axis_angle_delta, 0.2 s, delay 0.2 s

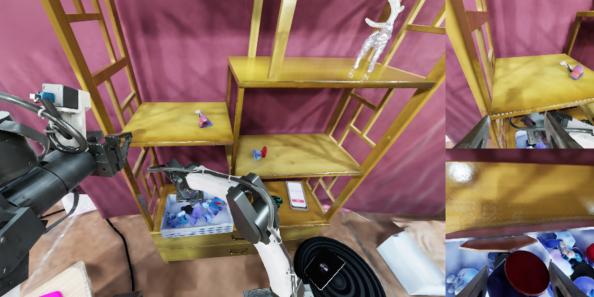R 373 79 82, 37 -1 -93, 2 -100 1, 62. L 224 196 513, 97 -17 -15, -17 -98 0, 57. Camera -86 1 724, 77 -8 -63, -8 -100 3

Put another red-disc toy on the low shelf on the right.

right position: 0.1 0.1 1.2; rotation: 0.73 -0.63 -0.26 1.9; gripper: 5.8
left position: 0.0 0.0 0.0; gripper: 5.8
